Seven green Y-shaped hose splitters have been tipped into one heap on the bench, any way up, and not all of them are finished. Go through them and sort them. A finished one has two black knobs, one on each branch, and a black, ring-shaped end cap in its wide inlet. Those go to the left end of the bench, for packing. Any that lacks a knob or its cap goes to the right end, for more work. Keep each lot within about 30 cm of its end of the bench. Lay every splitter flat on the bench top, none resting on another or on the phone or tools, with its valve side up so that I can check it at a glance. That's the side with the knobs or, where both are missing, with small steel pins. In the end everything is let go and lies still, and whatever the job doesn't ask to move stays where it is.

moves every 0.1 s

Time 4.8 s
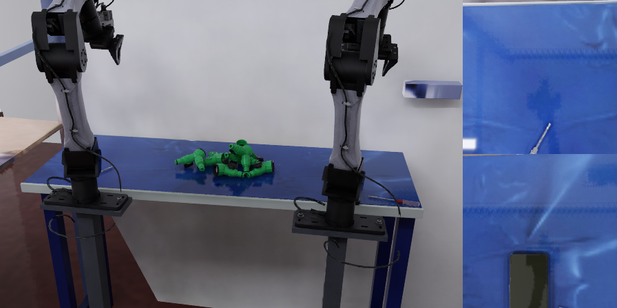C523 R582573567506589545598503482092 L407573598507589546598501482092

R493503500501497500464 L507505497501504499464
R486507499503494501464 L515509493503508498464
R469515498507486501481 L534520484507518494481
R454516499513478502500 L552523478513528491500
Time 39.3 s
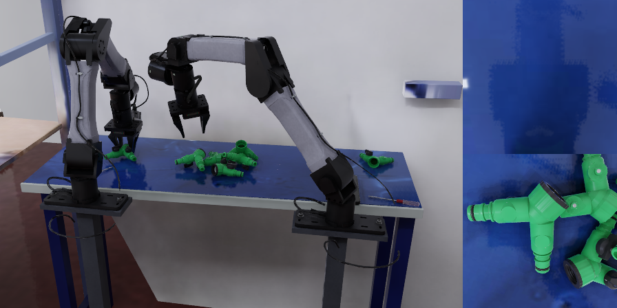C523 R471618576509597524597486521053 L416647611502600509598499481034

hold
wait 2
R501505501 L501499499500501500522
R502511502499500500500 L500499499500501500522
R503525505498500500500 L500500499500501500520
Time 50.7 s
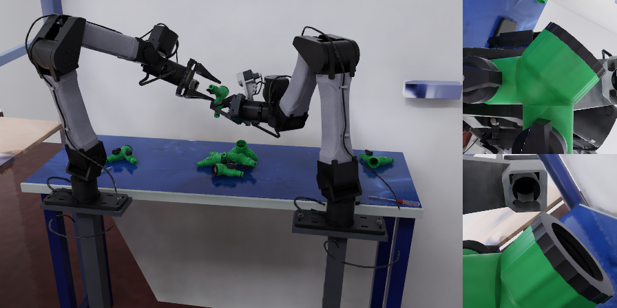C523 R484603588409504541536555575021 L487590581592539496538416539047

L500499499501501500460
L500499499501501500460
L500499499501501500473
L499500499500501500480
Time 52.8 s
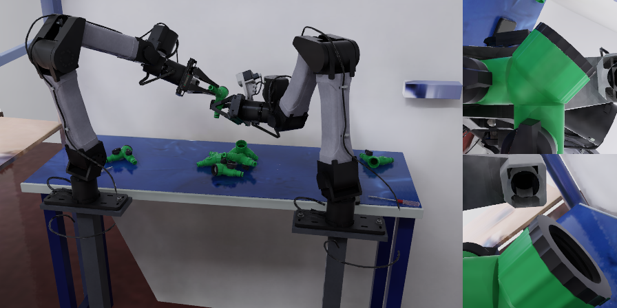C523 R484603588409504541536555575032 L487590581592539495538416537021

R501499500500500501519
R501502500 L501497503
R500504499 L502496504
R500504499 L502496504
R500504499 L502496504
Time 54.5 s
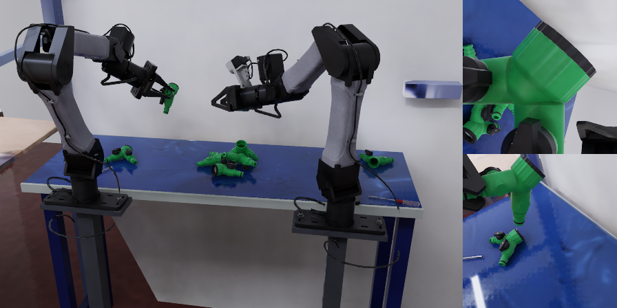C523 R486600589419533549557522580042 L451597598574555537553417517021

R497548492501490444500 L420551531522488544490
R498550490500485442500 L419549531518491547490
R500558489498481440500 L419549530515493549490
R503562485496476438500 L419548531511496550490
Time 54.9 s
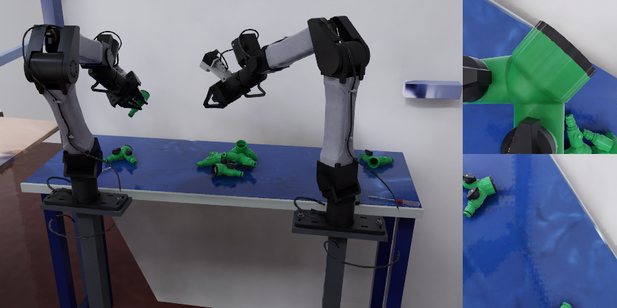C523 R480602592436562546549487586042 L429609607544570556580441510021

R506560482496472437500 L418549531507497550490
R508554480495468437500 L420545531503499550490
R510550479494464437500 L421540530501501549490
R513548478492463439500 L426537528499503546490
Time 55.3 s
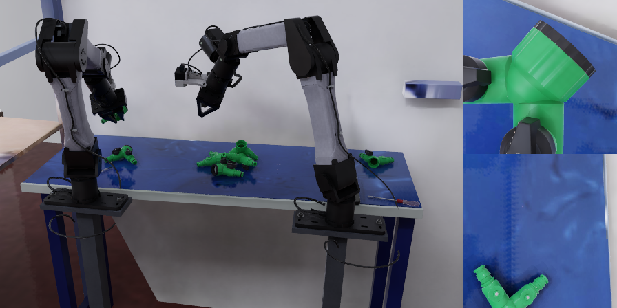C523 R474608594463585537512465593042 L408623616513581557597479509021

R517546476490463441500 L428532528498503544490
R522543474488469450500 L440532525498503537490
R525537473487475459500 L451533522498502530490
R527531474487484470500 L466533516500501521490
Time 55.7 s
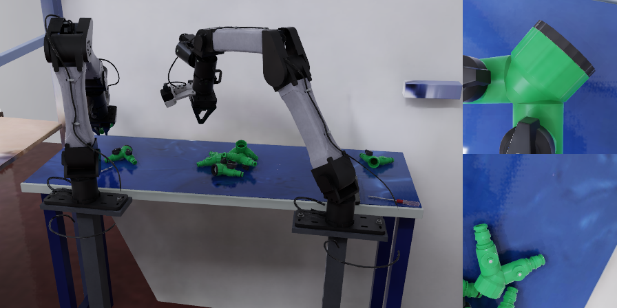C523 R474613593488595530474468591042 L394636622491584553600508505021

R524525477488490478500 L476535510501500515490
R519523479489493483500 L483531503501499510490
R515523480490495486500 L486528499500498508490
R513524481490496488500 L487518499500498507490
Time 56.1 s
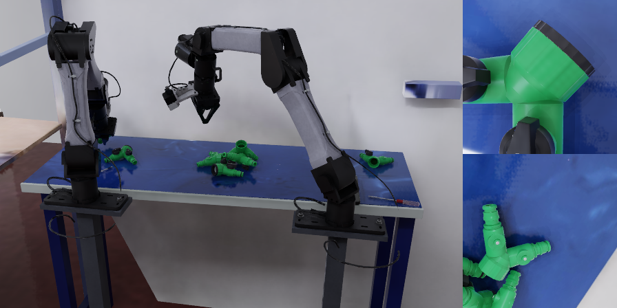C523 R476613592493595529468470590042 L392644624487583555599513503021

R511525482490497488500 L487512499500497507490
R510522483491497490500 L488509497499497506490
R509516486493498492500 L488510495498497506490
R508505490495499496500 L489511492497497505490
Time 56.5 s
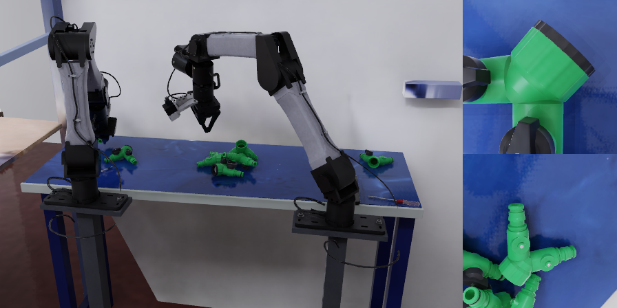C523 R477619589500597523463479591042 L392643626487581558599514504021

R506500494497500498500 L489512491496497505490
R504500496 L489512490495497505490
R502499499 L491511492496498504490
L493506494497498503490
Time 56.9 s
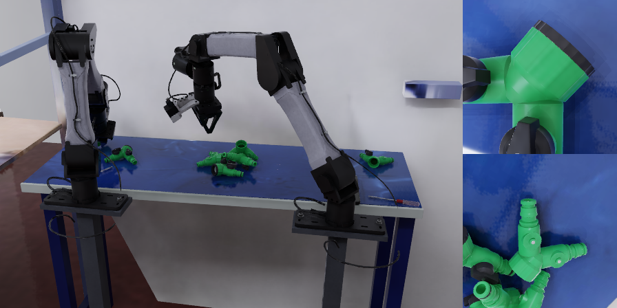C523 R479619588502598521463482591042 L390646624483582555598517505021

L496503497
hold
hold
hold
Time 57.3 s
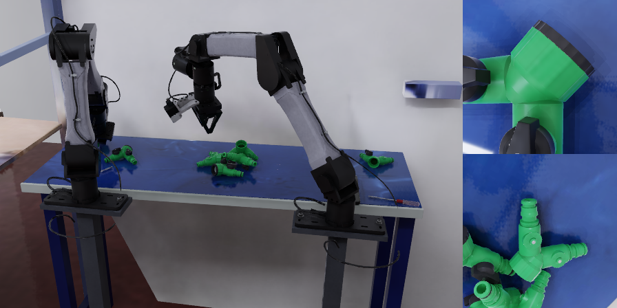C523 R479619588502598521463482591042 L389647623481582554598519506021

hold
R499505500500501499514 L501500500500501500522
R499511500499501498514 L501500500500501500522
R498525502497502496507 L501500500500500500519
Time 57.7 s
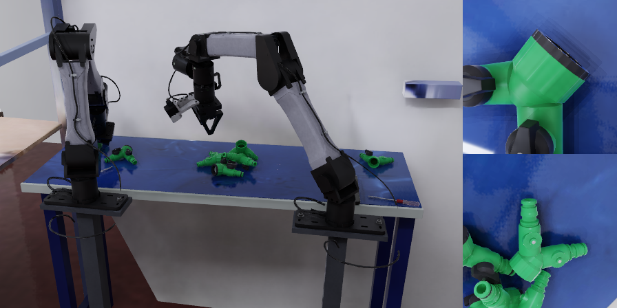C523 R479620588503598521463482591055 L389647623481582554598519505041

R498540503495502494500
R498554505495503494500 L502493500
R499558508496503495500 L503486501
R499551510499503498500 L506467496
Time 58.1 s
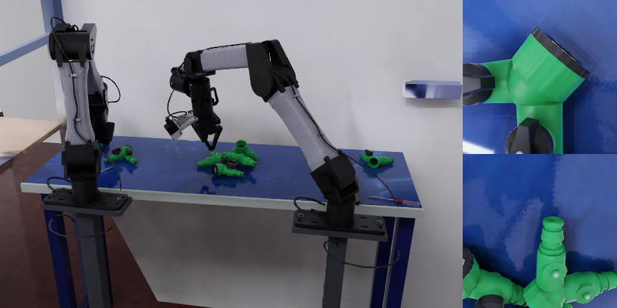C523 R479633587510599513462492592055 L389647623481583553598519505041

R498548512 L508446493
R498541512502502501500 L509429482
R498535513502502502500 L511426470
R498527512503502502500 L510448461
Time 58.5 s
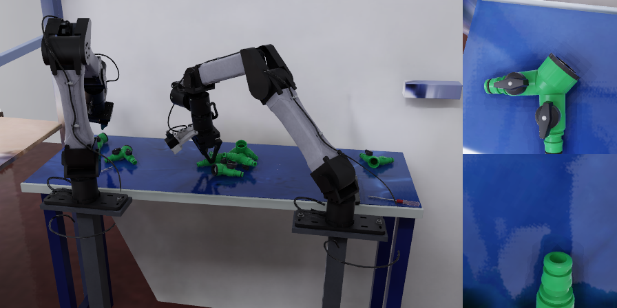C523 R479643588510599513463492592055 L390626619480579558598520506041

R498522510502502502500 L508468461495499498500
R499517507 L506487472493499498500
R499515506 L506494483495499498500
R500514505 L505495491497499498500
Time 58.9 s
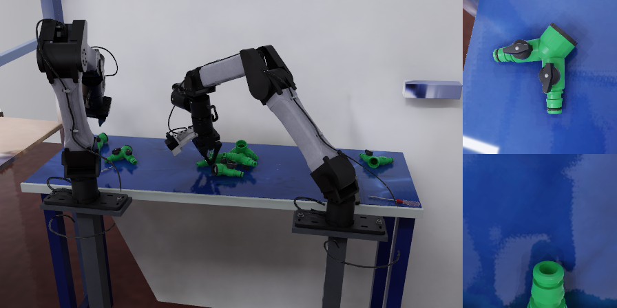C523 R479644589509599514463490592055 L391623612481582554598520505041

R501514504 L504492496
R501514504 L504490498
R501514504 L504490499
R501512503 L504489500
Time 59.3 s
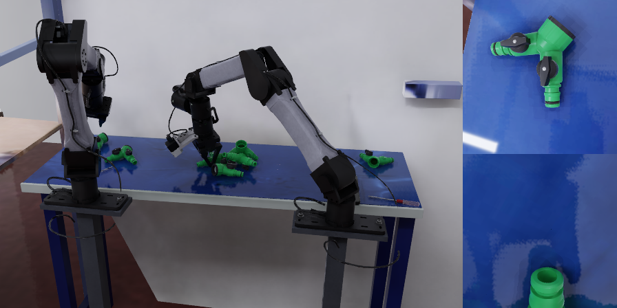C523 R479647590510599514464491593055 L392622611481583553598519505041

R501508502 L503491500
R499502501 L501495500
hold
hold
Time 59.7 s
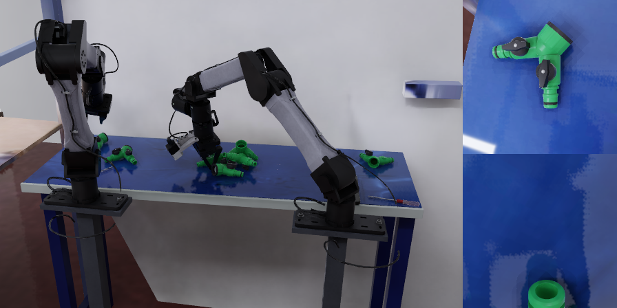C523 R479648590510599514464491593055 L392620611481582554598518506041

hold
hold
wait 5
R499499501501500500460
R499499501501500500460
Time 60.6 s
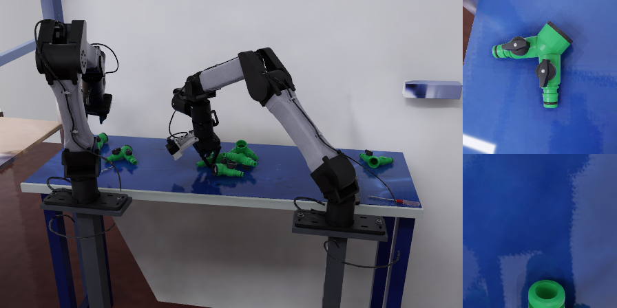C523 R479648590510599514464491593030 L392621611481582554598518506041

R499499500501500500463
R500499500501500500478
R500499500500500500478
R501499500500500500478
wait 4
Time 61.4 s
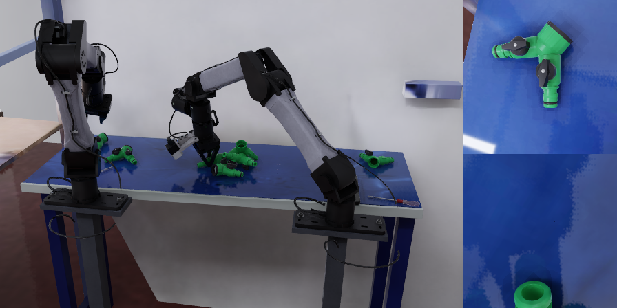C523 R479648590509599514464490593023 L392621611481582554598518506041

R500495500 L508500498500503500526
R500491500 L515500495499505500526
R500477500 L534500486497511498514
R500463500 L549500477496516497500
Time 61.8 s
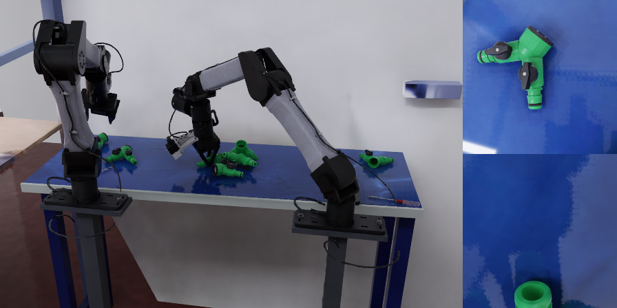C523 R479647591509599514464490593023 L398619611486582556598518499067

R503443500502501501490 L563501465493521497500
R508429498502502501490 L569507457490524497500
R528428495501506501490 L571514452486527497500
R545426495502511501490 L570517449484527498500
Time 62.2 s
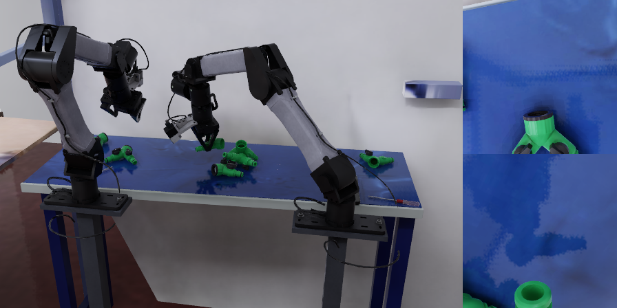C523 R479634592507598516466487593023 L423616603503583555594517469067

R569438495502518501490 L569516449483528499500
R586455495501523500490 L570512451484528499500
R594476494499527499490 L570507455485527500500
R591488498500528500490 L571506458486526501500
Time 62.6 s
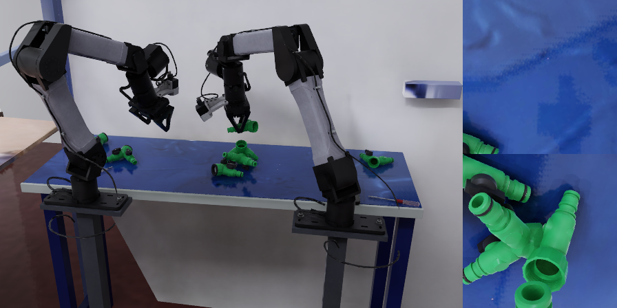C523 R506622591511599513490488599023 L448618590520589542578512438067

R586494500503530501490 L570506457486525502500
R582494503505530502490 L568506457486523503500
R578493506507531502490 L561506460487520504500
R577494507508532502490 L556506463488517505500
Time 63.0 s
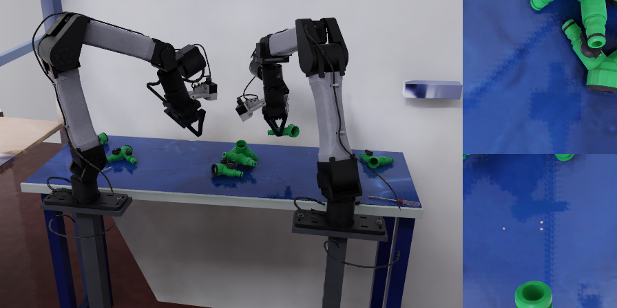C523 R535624590515599507523490597023 L473617579528592528557507418067

R573499506507531502490 L538507470489512505500
R570504505507530501490 L525508476490508505500
R562510505507527500490 L507509483492503505500
R556514505507524500490 L499509487493501504500
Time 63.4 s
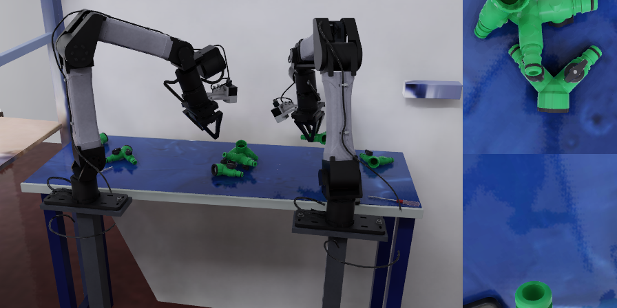C523 R558629590517599503553489584023 L483617575530593521549504413067

R540520506507518500490 L494509489494500504500
R529526507506513500490 L495508490494500504500
R514531507505507499490 L495508490495500504500
R506535507504503499490 L495508490495500504500
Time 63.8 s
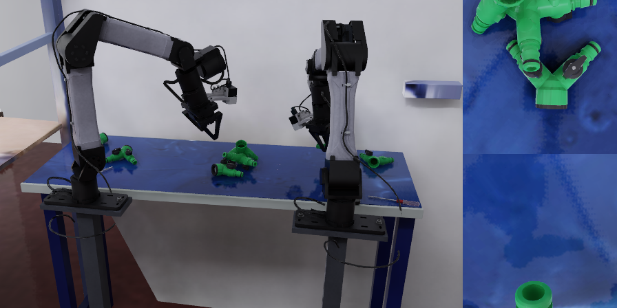C523 R567637590517598504564486575023 L483618574528594520549504413067

R502532506503501499490 L496507492495500503500
R502525506 L497505495496500502500
R501514507503501499490 L498503497
R501508507
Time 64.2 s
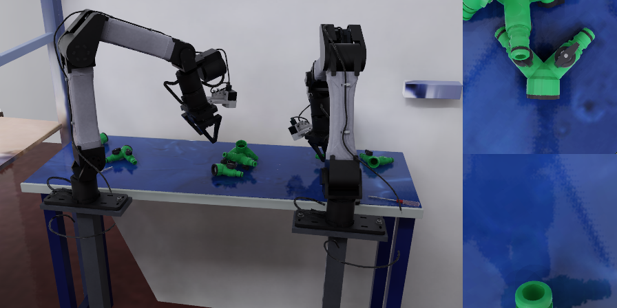C523 R567644591517598505564485575023 L482619572526595516549501413067

R501506504
R502505501
R502505499
R502505498
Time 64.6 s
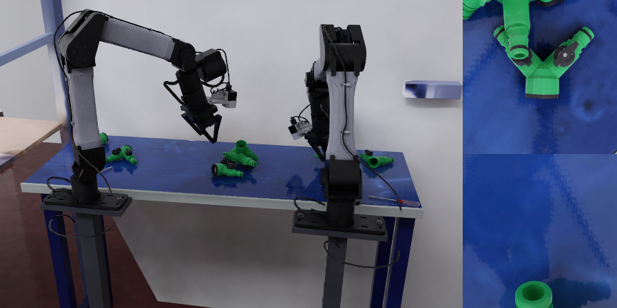C523 R567645592517598507565484575023 L482619571526595516549501413067

R501505498
R501504498
R501502499
hold
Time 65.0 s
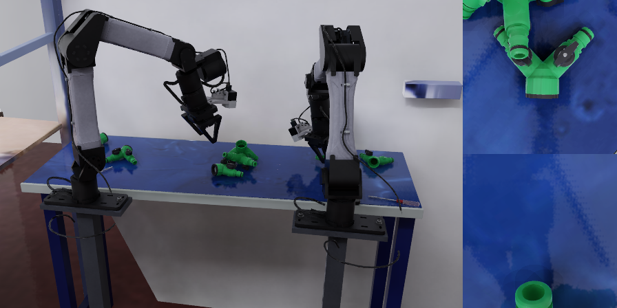C523 R568646592518598506565484574023 L482619571526595516549501413067

hold
hold
R500500500500500500522 L501506501
R500500500500500500522 L501512501501501499500
R500500500500500500519 L503527502
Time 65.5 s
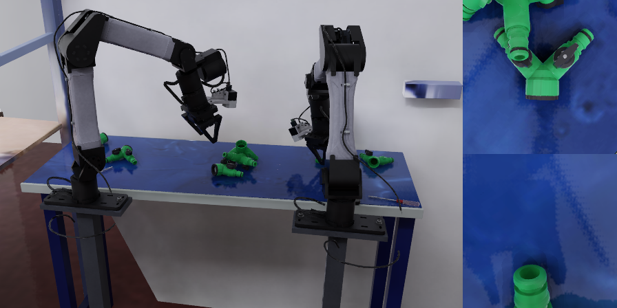C523 R568646592518598506565484574043 L482620572527595516549501413067

L504541502502502498500
R499494499 L507553504
R498488498 L513555507502502497500
R497468496 L518548510503502496500
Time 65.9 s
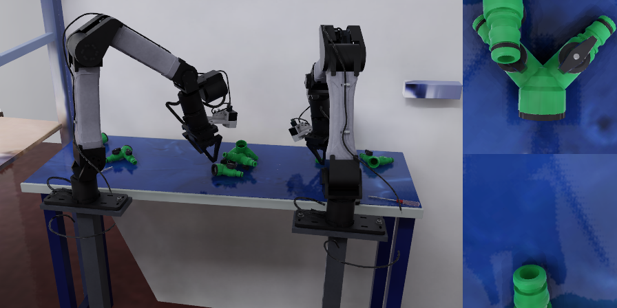C523 R568646591518598506565484574043 L482636572525596515549501413067

R495449496 L519541511503502495500
R494427496 L517530510503502495500
R493411496 L514525508503502495500
R493420492 L509518504502502497500
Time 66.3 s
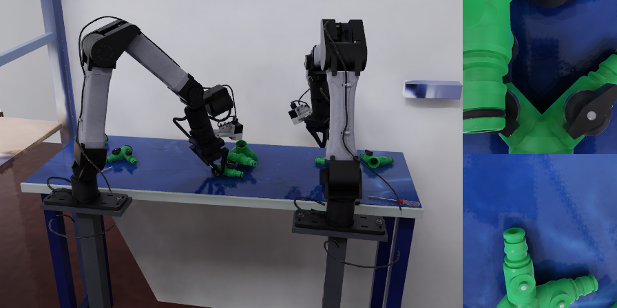C523 R567630594518598509565481573043 L487645574527595516549501413067

R494439485 L505515502502502498500
R496464481495499500500 L502511500
R497478482495499500500 L500509500
R498482487 L497509499
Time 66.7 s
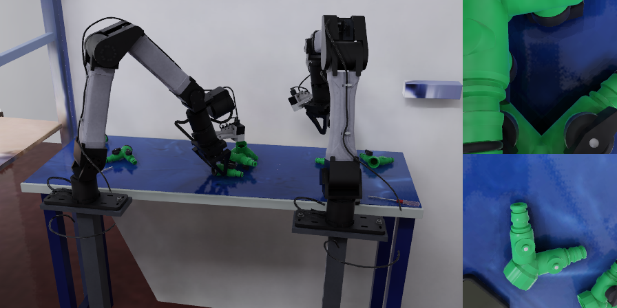C523 R566622592518598506565483574043 L489645575529594517549501413067

R498482492 L496509498
R497482494 L496509498
R497482495 L495509498
R498483497 L496508498
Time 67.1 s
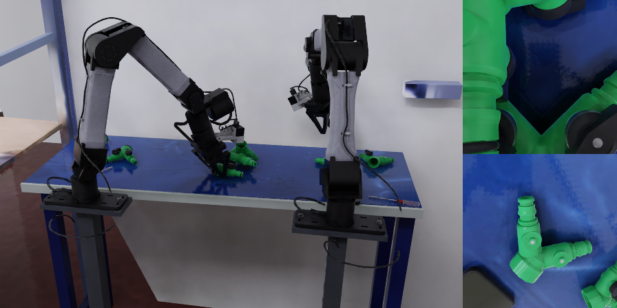C523 R566620590518598505565484574043 L488647575529594517548501412067

R499486498 L498504499
R500492499
hold
hold
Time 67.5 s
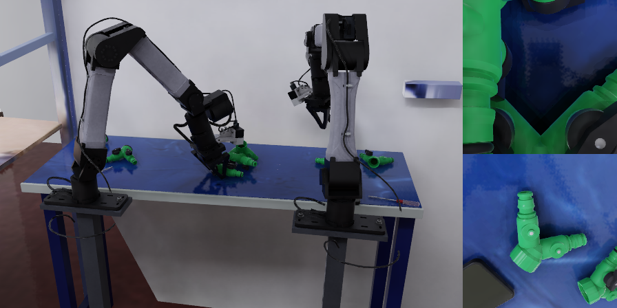C523 R566617590518598506565483574043 L488648575529594517547501412067

R500502501
R500502501
R500502501
R500502501
R500502501
R500502501
R500502501
R500502501
L499500500500500500460
L499500500500500500460
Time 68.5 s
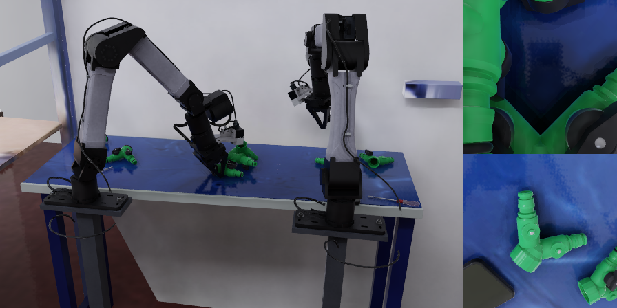C523 R566617590518598506565483574043 L488648575529594517547501412041

L500500500500500500460
L500500500500500500467
L500500500500500500467
L500500500500500500467
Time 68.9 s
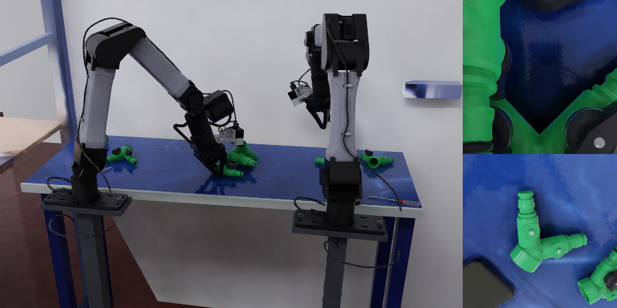C523 R566617590518598506565483574043 L488648575529594517547501412034

hold
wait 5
R493501498500496499514 L498496499
R487501497500492497514 L496493497
R471501492500482492508 L489481493
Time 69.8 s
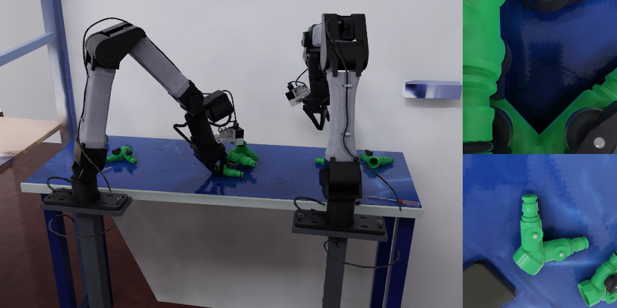C523 R563617590519598506561483577056 L487648575529594517547501412034

R459500488501474487500 L483468489
R448497484503466483500 L478450490500499499490
R444490485507462481500 L479438494501497498490
R444487487510461480500 L468445508500492499490
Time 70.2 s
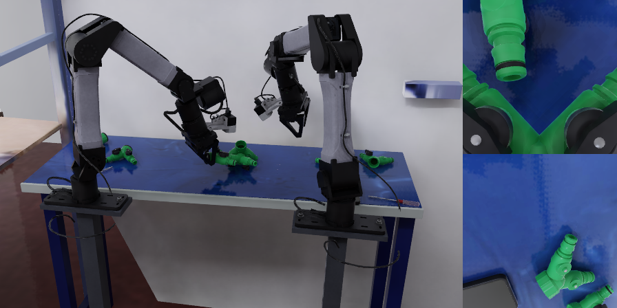C523 R543619584530594515526477594057 L482636572530594518548502412034

R446487489511461479500 L460455522500486500490
R447489490512463479500 L445472540499478500490
R447489491513464479500 L437484547500474499490
R446488491515465480500 L433491550501472498490
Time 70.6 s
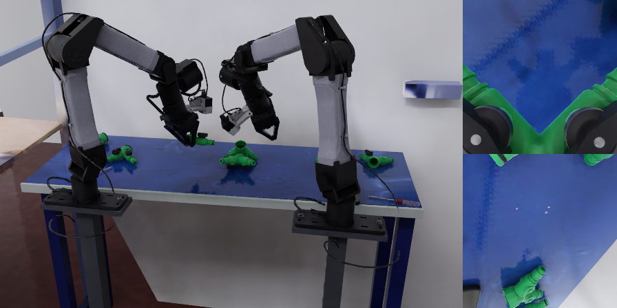C523 R522618578536586538479468592057 L464629586524594525569502427034

R446488492516467480500 L431497548501473498490
R449491493516471482500 L434499548501474497490
R453494495515474482500 L437497551503474496490
R467498499512482485500 L442497551504476496490
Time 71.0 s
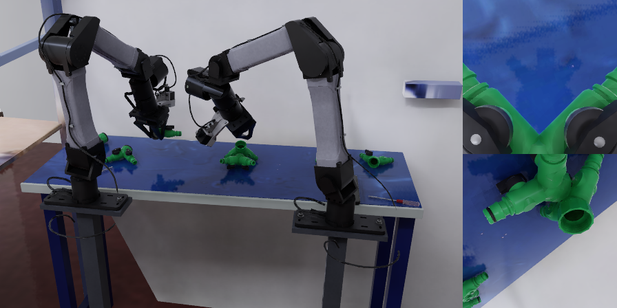C523 R503616574531574560445463575057 L439630601514594531589502454034

R477498502510487488500 L446499552504478496490
R490496505508494492500 L453500552504482496490
R497494506507497495500 L458496554507484496490
R500495506505499497500 L471503548508489496490
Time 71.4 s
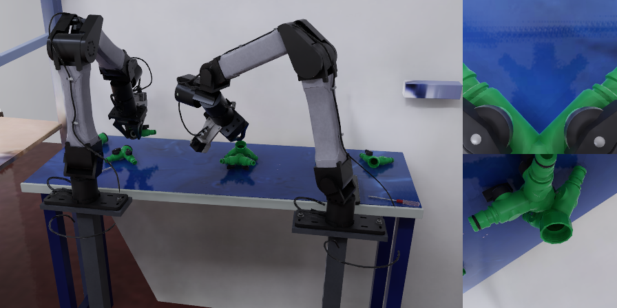C523 R499616574531569566437463568057 L420635613506595532597501477034

R500496505504499498500 L480512539508493497490
R500497504503499498500 L493521528507497497490
R500497503503500498500 L499526521507500497490
R501498502 L502523514506501497490
